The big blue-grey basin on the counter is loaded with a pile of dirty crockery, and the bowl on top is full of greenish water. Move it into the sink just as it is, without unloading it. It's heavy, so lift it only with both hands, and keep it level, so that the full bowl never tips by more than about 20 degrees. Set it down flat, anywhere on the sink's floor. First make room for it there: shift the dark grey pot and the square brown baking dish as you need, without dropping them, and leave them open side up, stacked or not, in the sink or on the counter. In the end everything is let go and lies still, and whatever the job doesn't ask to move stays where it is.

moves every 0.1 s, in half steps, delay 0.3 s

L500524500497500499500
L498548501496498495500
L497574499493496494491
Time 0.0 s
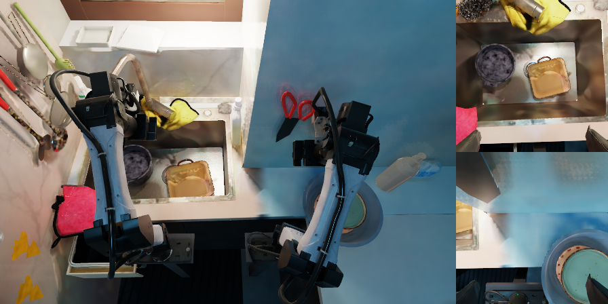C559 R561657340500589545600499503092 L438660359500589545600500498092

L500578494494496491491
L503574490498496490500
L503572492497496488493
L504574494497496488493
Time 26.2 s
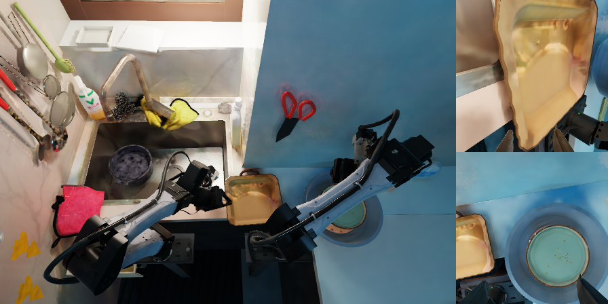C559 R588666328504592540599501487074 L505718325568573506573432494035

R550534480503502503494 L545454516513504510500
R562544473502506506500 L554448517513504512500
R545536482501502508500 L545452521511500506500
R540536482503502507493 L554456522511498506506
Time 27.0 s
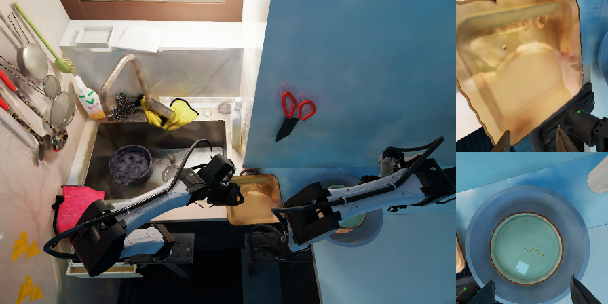C559 R606676319505593537598503479062 L514710325556583505581447477040

R541550473502506506493 L580468518512496508500
R549562467501510508500 L597468515514498509500
R533550476501506508500 L575470515510494504500
R530550477501506508494 L578470516512494504500
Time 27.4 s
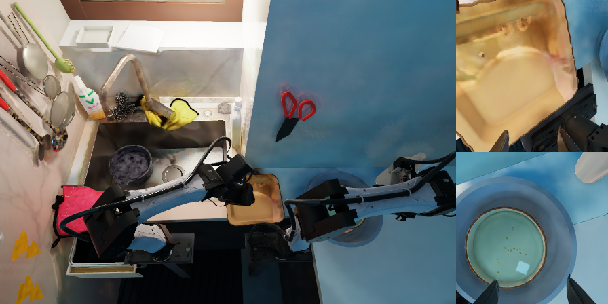C559 R615683315506593536596504474056 L523708325549587506584455471041

R535552473500508506494 L586468515513496506500
R542564466499510507500 L605468514514498507500
R533560470499508509500 L607470515514498509500
R524550473499506509500 L609472519516496507500
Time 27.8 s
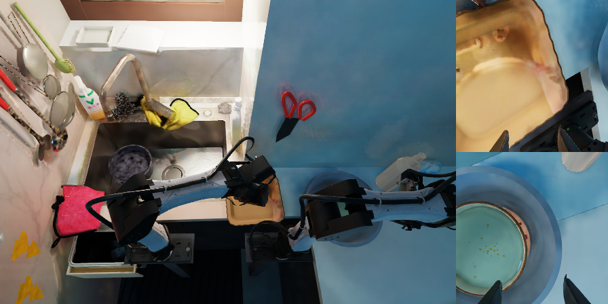C559 R622690310506593535595506469050 L533708325542591509586464465041

R519542477500506506500 L610472521517496506500
R511530485500504504500 L601474522517496504505
R501520491 L591474522516496502500
R498514494 L577476521513496499500
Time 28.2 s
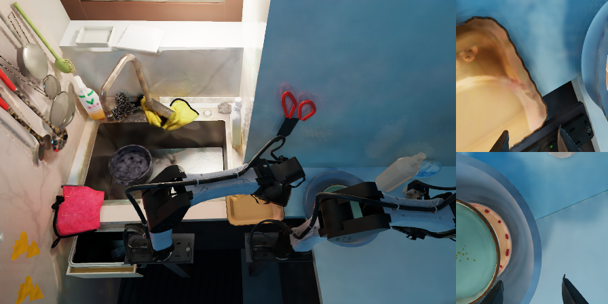C559 R629698306506594535593507464049 L548707326533594513588475459041

R498514494 L567476516512496497500
R498514494 L557478514509496496500
R496514495 L551482510509496496500
R496514495 L546484507507496497500
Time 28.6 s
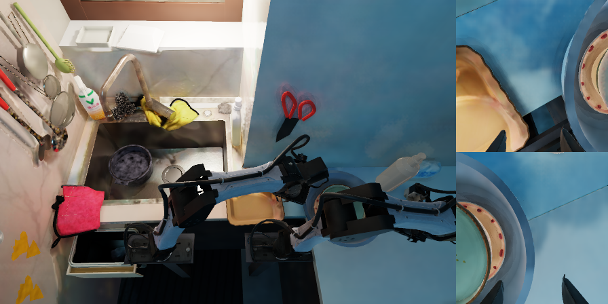C559 R630700305506594534593508463049 L559706329527595518588483456046

R496512495 L543484504507498495500
R498512494 L541484505507498495500
R498512494 L540484503505498496500
R498512494 L540486503505496496500
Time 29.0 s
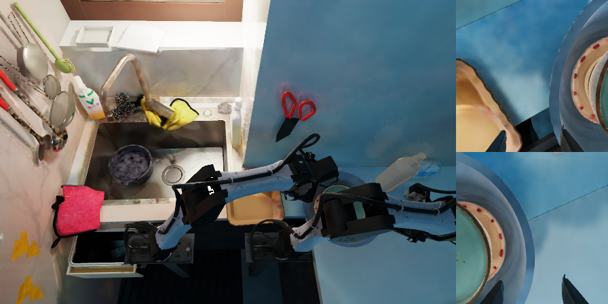C559 R630700305506594534593508463049 L564705331525595521588487455046

R498512494 L538488502504496494500
R498512494 L530488501504496494500
R497510497 L525486499503496492500
R497508499 L523486497503496492500
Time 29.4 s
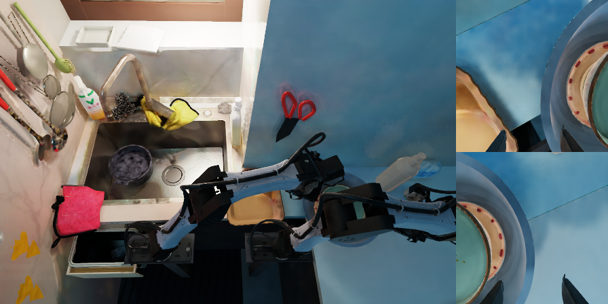C559 R630700305506594534593508463049 L567705332524595522588489454046

R499504498 L523486497503496492500
L523486497503496492500
L523486497503496492500
L523486497503496492500
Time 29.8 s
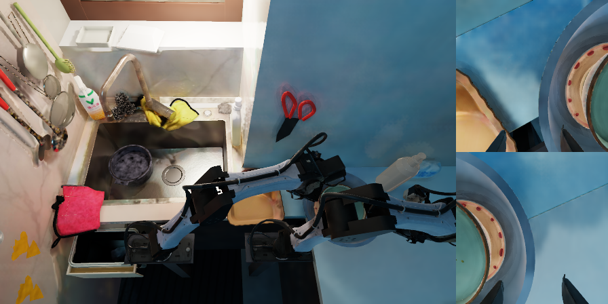C559 R629701305505594534592509463049 L567705332523595522588489454046

L523486497503496492500
L521490498501496493500
L513494501500496496500
L507500501
L505500502
L505500502
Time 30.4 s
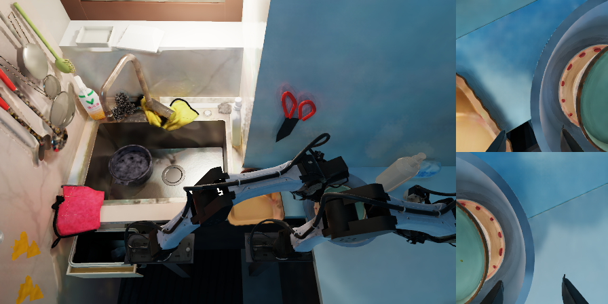C559 R629701304505594534592509463049 L569704331525594524588488454046

L505500502
L505500502
L505500502
L505498502
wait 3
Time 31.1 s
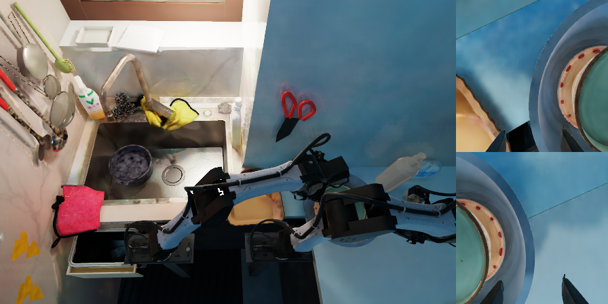C559 R629701304504594534592509463049 L570704332525594524588488454046

hold
R500514506 L503514503
R501526513 L507526506
R499538518 L507542508
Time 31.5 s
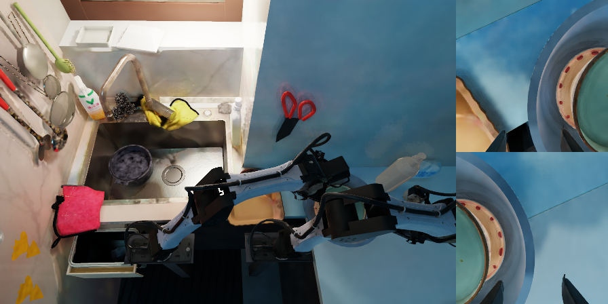C559 R629701304504594534592509463049 L570703332526594524588487455046

R497542520 L503554507
R496538523 L497560508497500508500
R494528522 L490554506497500508500
R496522521 L488548507497500508500
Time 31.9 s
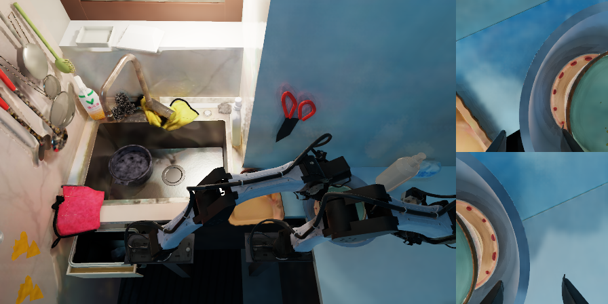C559 R630706305506594534593508463049 L573705333529592525588485455046

R497518519 L488540507498500505500
R497518519 L490538506498500505500
R496516517 L487540505497500508500
R497514514 L484538504497500508500
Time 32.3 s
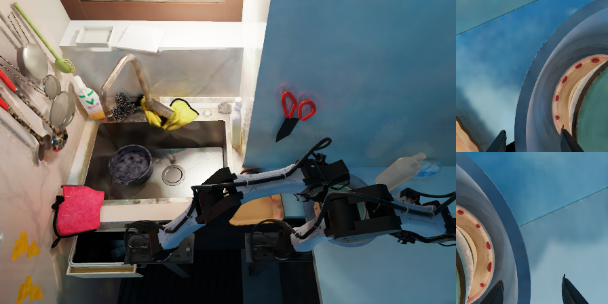C559 R630711307506594534593508463049 L575710333529592525588485455046

R497512514 L487536505497500508500
R498514516 L487536505497500508500
R497510514499500503460 L487532505498500505460
R496506512499500503460 L487524505498500505460
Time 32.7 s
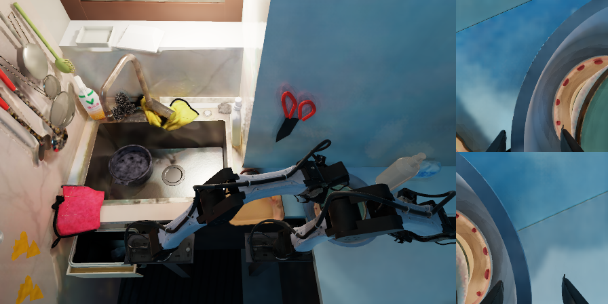C559 R630714308505594535592508463049 L575713333529592525588485455046

R497500510499500503472 L488518503497500503478
R503500507498500501484 L487516501497502503487
R503500507497500499485 L487516501496500506487
R503500507497498499485 L487516501496500506487
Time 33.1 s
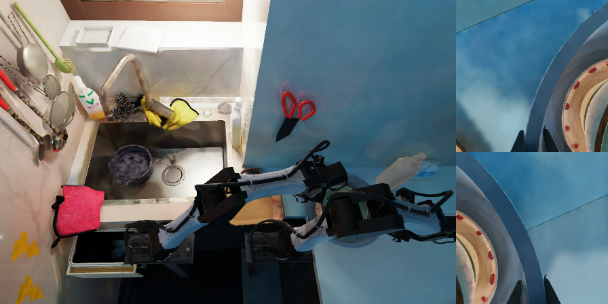C559 R630715309504594535592510463016 L575715334528593526588486455014

R503500507 L487516501
R503500507 L487516501
R503500507 L487516501
R503500507 L487516501
R503500507 L487516501
R503500507 L489516500
R503500507 L490514497
R503500507 L490514497
R503500507 L492514497
R503500507 L492514497
R503500507 L492514497
R503500507 L492514497
R503500507 L492514497
R503500507 L492514497
R503500507 L492514497
R503500507 L492514497
R503500507 L492514497
R503500507 L492514497
R503500507 L492514497
R503500507 L492514497
R503500507 L492514497
R503500507 L492512497
R503500507 L492514497
R503500507 L493512499
R503500507 L492512497
R508490510500498496490 L496502501500500500490
R512482513501498493490 L497492503502500499490
R520464518506496487490 L499472509506498493490
R529446523509496479490 L503450514509498490490
R533418528511494474490 L502420516512494487490
R536388535514492471490 L504390520514492481490
R535358540515488468490 L502358521515490479490
R540362542518488465490 L505360524517490478490
R540348551520486460490 L503344529523488476490
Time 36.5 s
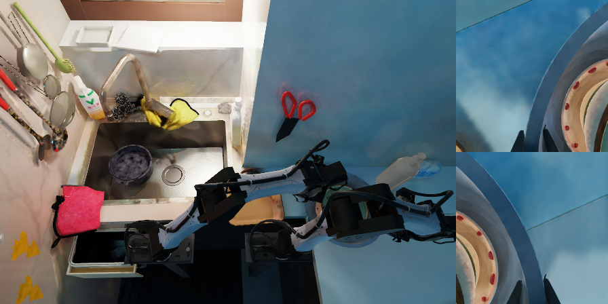C559 R630715308504594535592510462016 L575715334528593524588485456014

R534366547521488461490 L503360529522488478490
R533350549520486460490 L500348526522488478490
R533362545520488460490 L502362527522490478490
R534348547519486456490 L501356525521488477490
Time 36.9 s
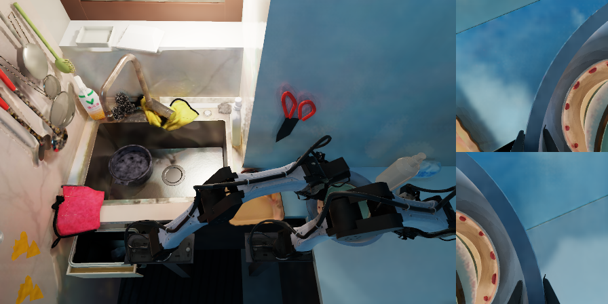C559 R629709309501594534592512463015 L574709334527593523589485458014

R533364541517488457490 L503374523519490477490
R524356544517486457490 L493362520519486477490
R515348548518482458490 L481352518519484477490
R516358545518484458490 L486360519518486476490
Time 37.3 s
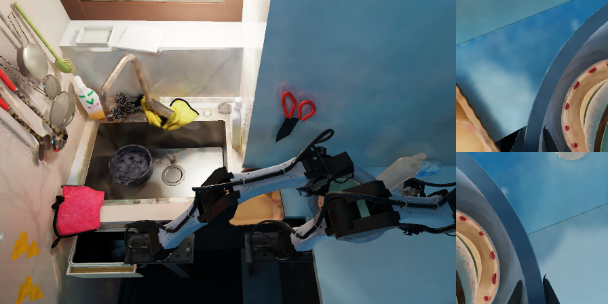C559 R629702311500593536593513466015 L573701335526593526590486460014

R506360553519482456490 L473368519518482476490
R490366560518478458490 L451372517517478478490
R490370556519478460490 L453374517518480480490
R498374548520482460490 L462380517520484479490
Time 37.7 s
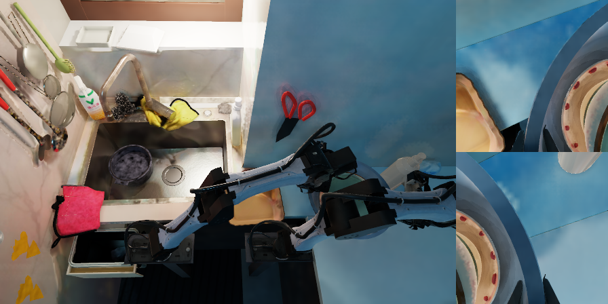C559 R628695313499593537594513469015 L571695335526593527592485463014

R493388548520482460490 L461392516518484480490
R484396552519480462490 L452400515518482480490
R477398555520478464490 L446400515518480480490
R475402551521482466490 L448400516518482480490
